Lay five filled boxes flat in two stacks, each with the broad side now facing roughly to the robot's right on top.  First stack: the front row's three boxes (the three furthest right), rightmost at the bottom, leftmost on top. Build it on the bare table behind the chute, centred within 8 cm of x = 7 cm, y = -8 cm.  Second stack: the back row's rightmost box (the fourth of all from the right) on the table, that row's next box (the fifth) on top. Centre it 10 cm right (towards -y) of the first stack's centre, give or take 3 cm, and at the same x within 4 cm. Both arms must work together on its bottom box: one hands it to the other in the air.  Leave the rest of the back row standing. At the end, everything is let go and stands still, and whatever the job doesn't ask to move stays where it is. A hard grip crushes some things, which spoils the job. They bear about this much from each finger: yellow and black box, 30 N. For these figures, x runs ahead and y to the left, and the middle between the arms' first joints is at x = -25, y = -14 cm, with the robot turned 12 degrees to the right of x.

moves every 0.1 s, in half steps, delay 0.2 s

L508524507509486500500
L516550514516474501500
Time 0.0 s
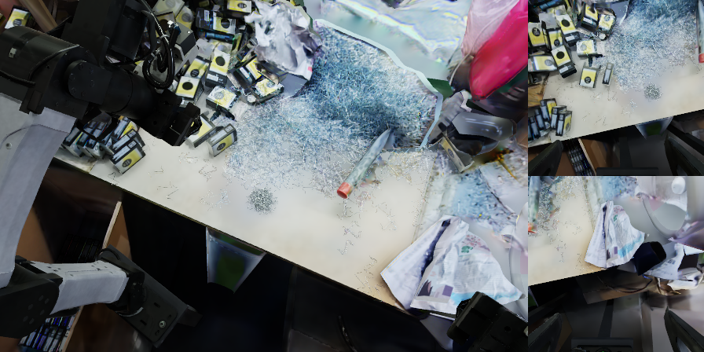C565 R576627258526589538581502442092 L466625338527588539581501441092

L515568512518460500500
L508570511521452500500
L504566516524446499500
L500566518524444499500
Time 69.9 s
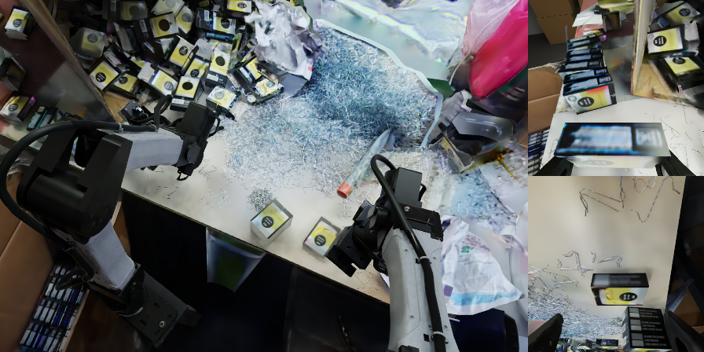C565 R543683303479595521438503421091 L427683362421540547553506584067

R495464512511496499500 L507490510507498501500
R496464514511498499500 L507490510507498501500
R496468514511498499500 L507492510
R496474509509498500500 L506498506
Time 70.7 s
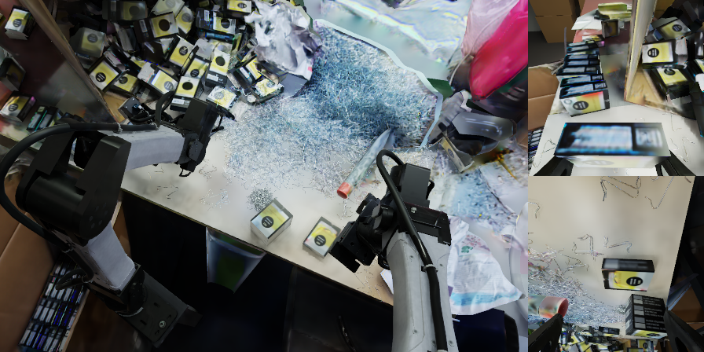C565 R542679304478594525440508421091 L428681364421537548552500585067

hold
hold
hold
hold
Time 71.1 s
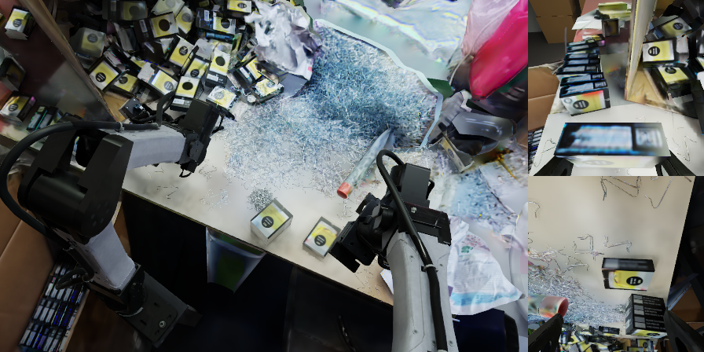C565 R542678304478594526440508421091 L428681364421538548552501585067

R512482485503496496500 L527496486491504491500
R525464471505492493500 L553490472483504482500
R532450463508488489500 L573486471489504470500
R542446460511488487500 L582484475497500461500
R546448460510486485500 L583486469497498456500
R544452459509486486500 L582486468495498455500
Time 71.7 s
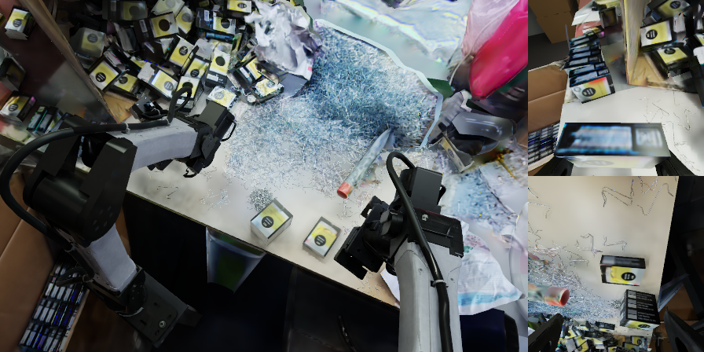C565 R545671299480594527444512418091 L436680358424547544556514582067

R544452459509484486500 L584486462492498455500
R545450461510484485500 L585484460490498455500
R546450462510484485500 L584484458488498456500
R545450461510484485500 L584484458484496457500
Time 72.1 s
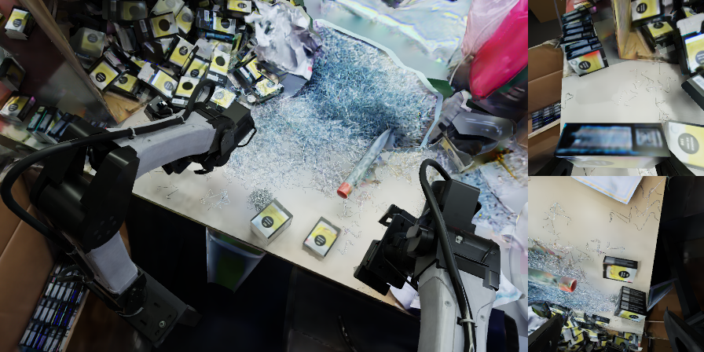C565 R551663292483594530450518415091 L449677352433562541560513579067

R543448461510482485500 L585484455482496457500
R541450462510482485500 L585486455482498457500
R529468478508486489500 L585492451478498459500
R515486490505490493500 L586494448475500461500
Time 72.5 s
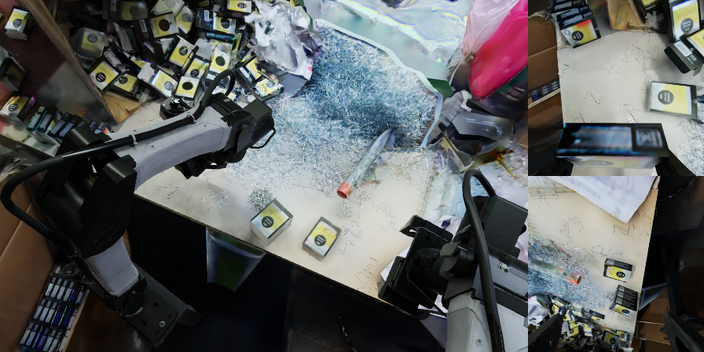C565 R558654285487593533457524413091 L462674347444575535562510577067

R505500497 L584494449475500461500
R505504497 L586498448473500462500
R505504497 L585502443471500466500
R505504497 L584504444472500468500
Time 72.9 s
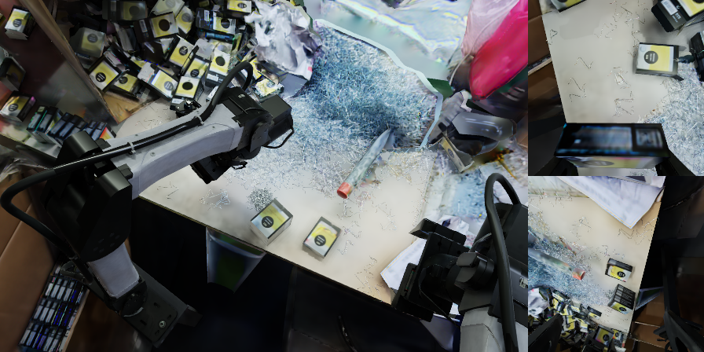C565 R559651284488593535462528412091 L475671340459586528566507575067

R505504497 L585506443469502467500
R504504498 L587504443469502467500
R501504497 L585504443469502467500
R499504498 L585504439467502468500
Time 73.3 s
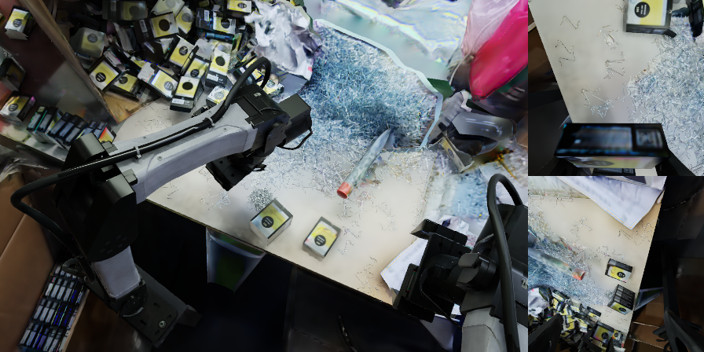C565 R559651283488593535462528412091 L488670334472594519569505572067

L585504439465502469500
R499504498 L584504440465502469500
R499504498 L585504439465502469500
R499504498 L586502436465502469500
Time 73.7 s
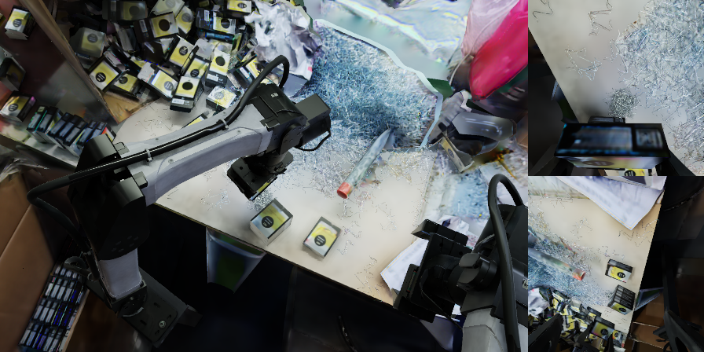C565 R559651283488593535462528412091 L500670327487599508572504570067

L587502438467502468500
L589502437466502466500
L592500438466502466500
L588498440464502467500
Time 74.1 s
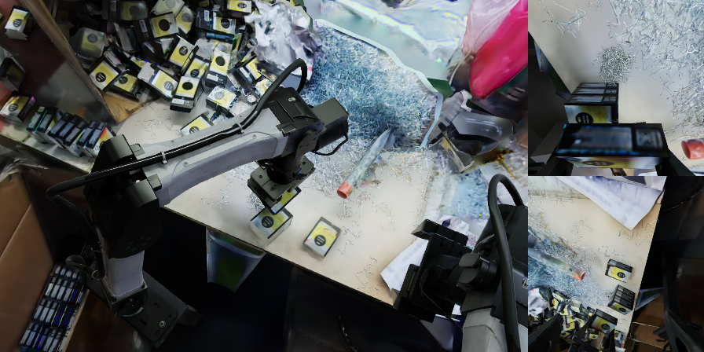C565 R559651283488593535462528412091 L512671320499600496574503567067

L588502440461504464500
L587506438458506459500
L578528443464506467500
L564546441468504478500
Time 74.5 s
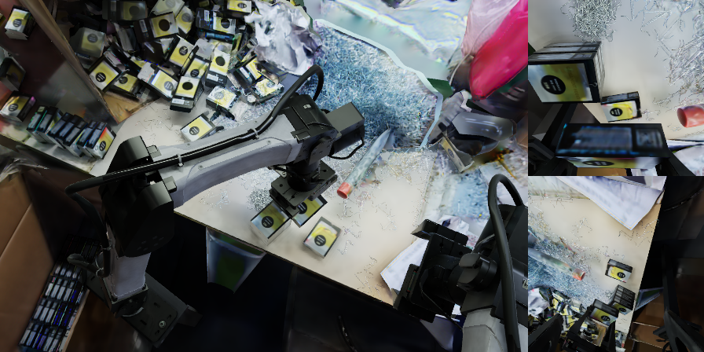C565 R559651283488593535462528412091 L526672314516597484576499565067

L543562441472504490500
L520568453476502497500
L505560466481500499500
L499550476484498499500
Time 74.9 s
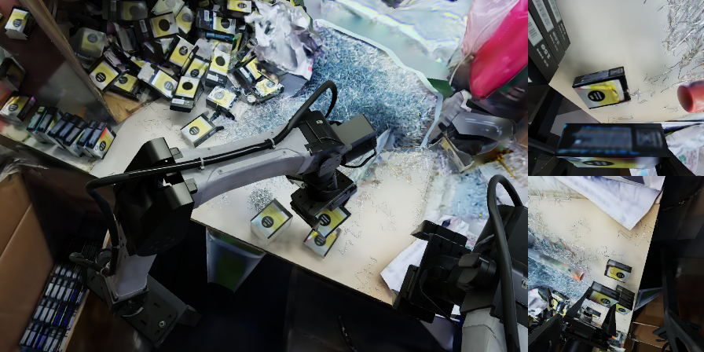C565 R559652283488593535462528412091 L535680309525594476578496563067

L497542477486498499500
L497538477486500499500
L495532478485500501500
L495530478487500500500
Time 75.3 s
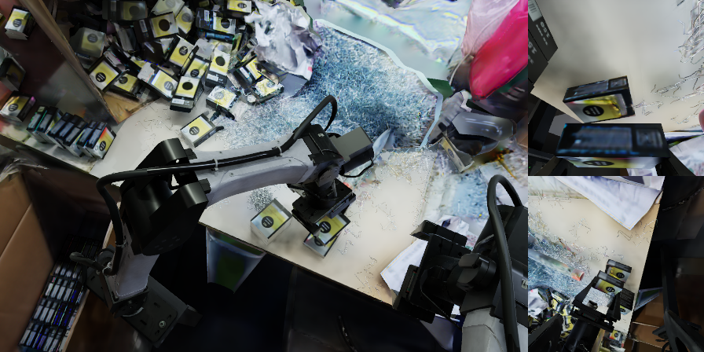C565 R559652283488593534462528412091 L535686309525594476577496564067

L498528479486500499500
L496526480486500499500
L495528478487500500500
L495524478487500500500
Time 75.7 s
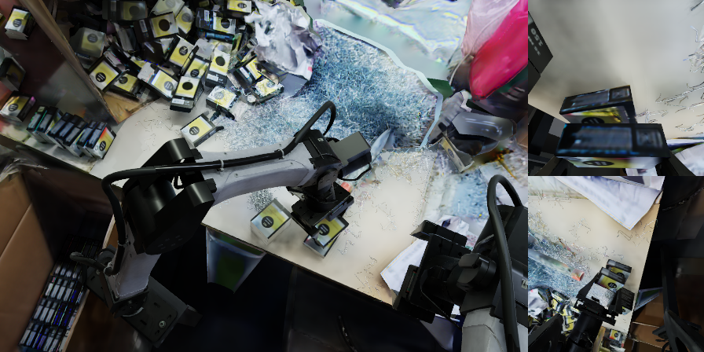C565 R559652283488593534462528412091 L536689309525594475577496564067

L496518480487500500500
L496512480488500499500
L497510481487500498500
L497508481487500498500
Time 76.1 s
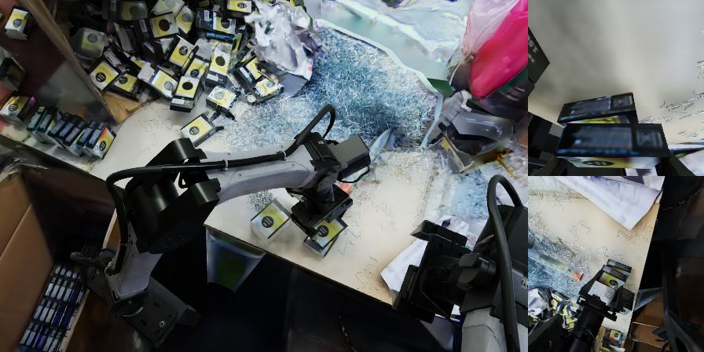C565 R559652283488593534462528412091 L535691309524594475577497564067

L496508480487500498500
L498506483490500498500
L499502489493500499500
L502500495
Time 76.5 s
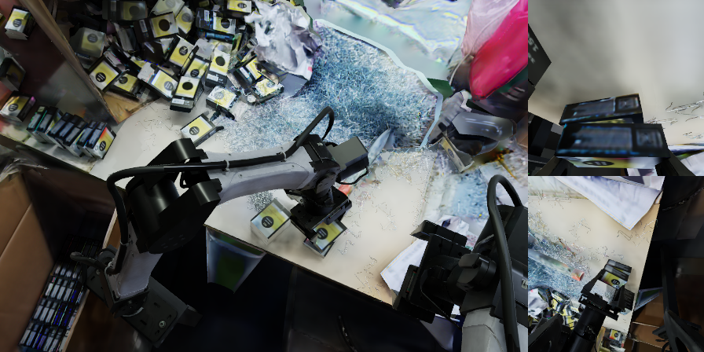C565 R559652283488593534462528412091 L535692307525593471577499564067

hold
hold
hold
hold
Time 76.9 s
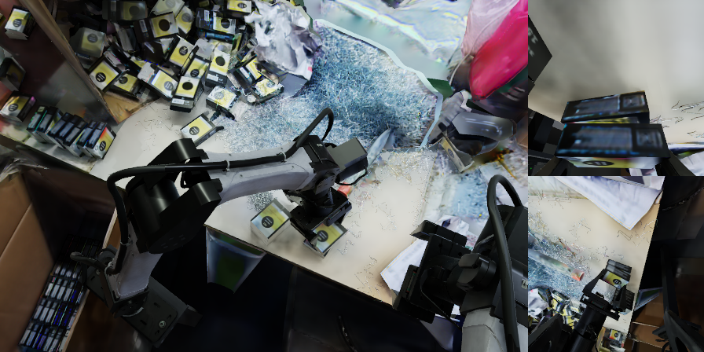C565 R559652283488593534462528412091 L535692306525592470577500564067

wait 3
L498504501
L498508501499500503500
L497514499
L496516500499500503500
L497510499499500503516
L497506499501500502516
L498506501501500502509
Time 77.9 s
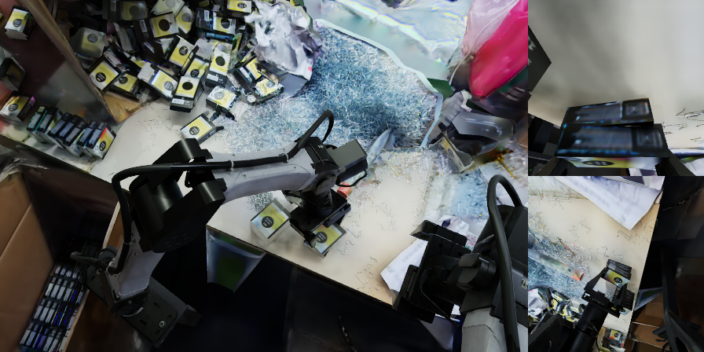C565 R559652283488593534462528412091 L535694306524592469577501564073

L498504501
L498504501
L498504501
L505466504504500491500
L511426508510500481500
L502384517518500479500
L492344527525500475500
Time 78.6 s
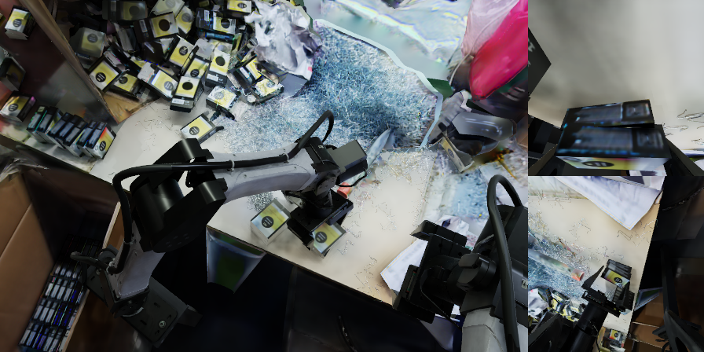C565 R559652283488593534462528412091 L535693306524592469577501564082

L483326536531500477500
L487324543535500477500
L492374540528500481500
L496422531519502485500
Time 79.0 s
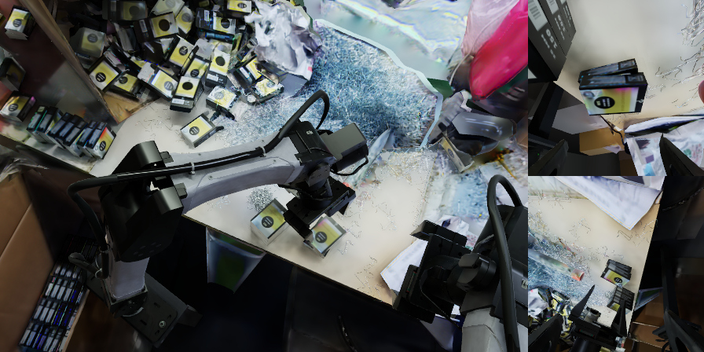C565 R559652283488593534462528412091 L533672307531592477577489563082

L495462521512502493500
L495472516511502494500
L498470517510502493500
L497470515508502494500
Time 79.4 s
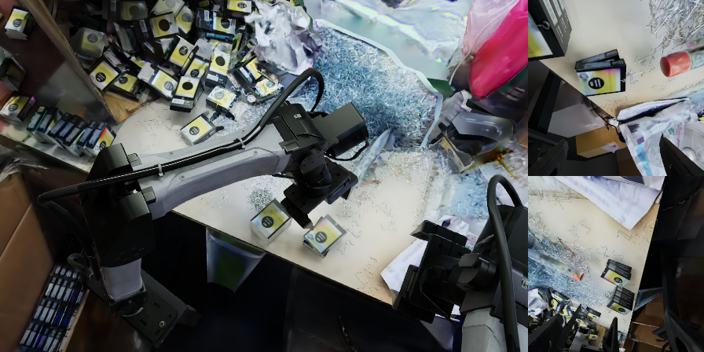C565 R559652283488593534462528412091 L533666309535592481576484563082

L499470512508500494500
L501474506506500494500
L499482503504500495500
L500490500
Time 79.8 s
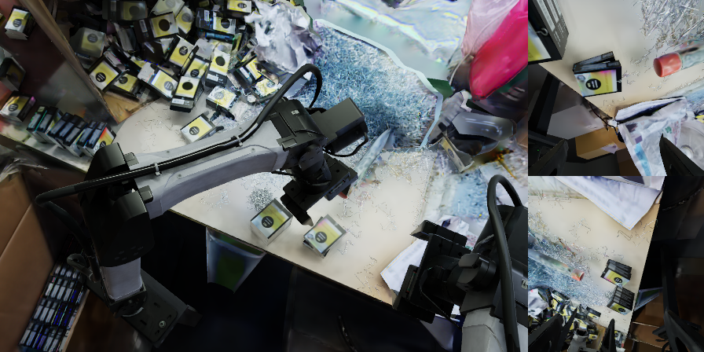C565 R559652283488593535462528412091 L532663311536592484576481562082

hold
hold
hold
hold
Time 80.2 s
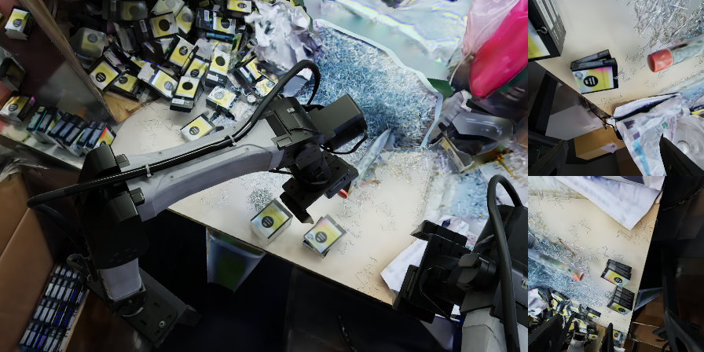C565 R559652283488593535462528412091 L532662311537592485576479561082

hold
hold
hold
hold
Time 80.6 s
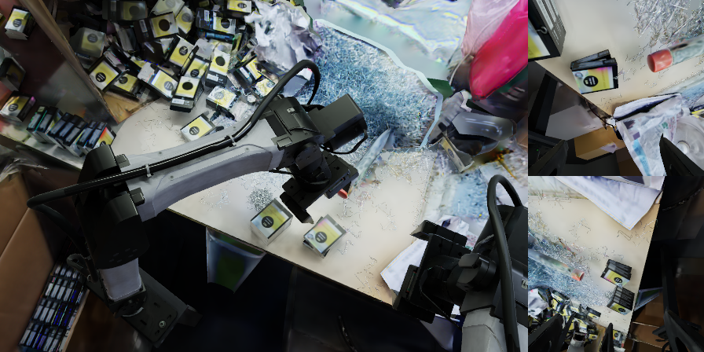C565 R559652283488593535462528412091 L532662311537592485576479561082

hold
hold
hold
hold
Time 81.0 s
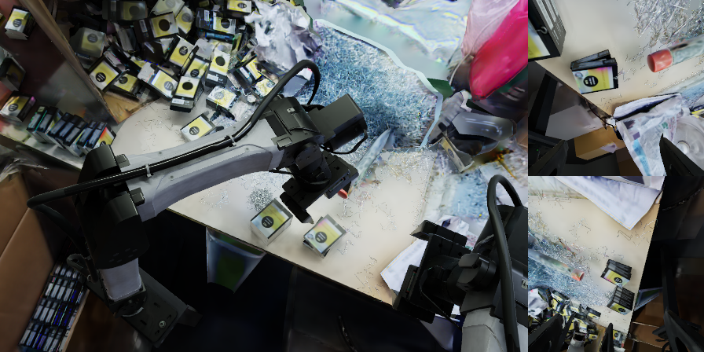C565 R559652283488593535462528412091 L532662311537592485576479561082

hold
hold
hold
hold
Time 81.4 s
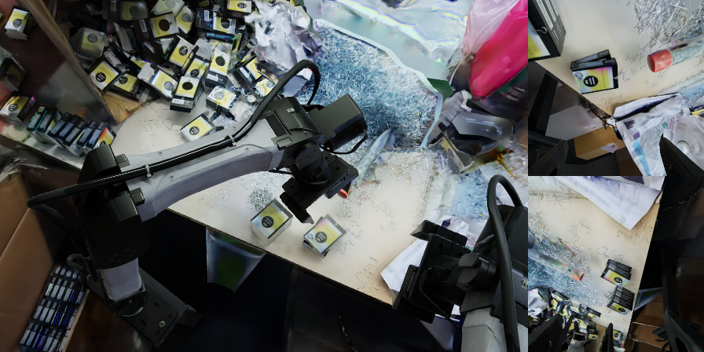C565 R559652283488593535462528412091 L532662311537592485576479561082

done
